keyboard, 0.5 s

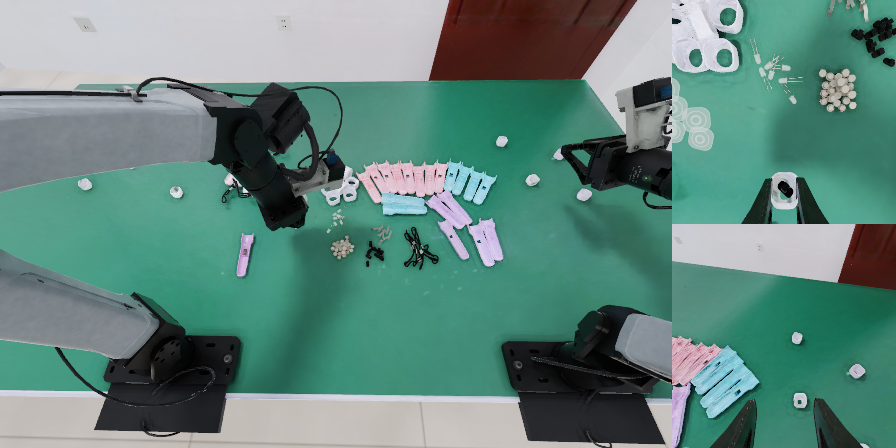R 409 375 383, -25 45 86, 96 1 27, 42. L -79 451 295, 24 97 9, 42 -2 -91, 18. Camera 522, -2 85 53, 100 2 0

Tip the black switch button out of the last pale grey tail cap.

L> d1 e1 x3
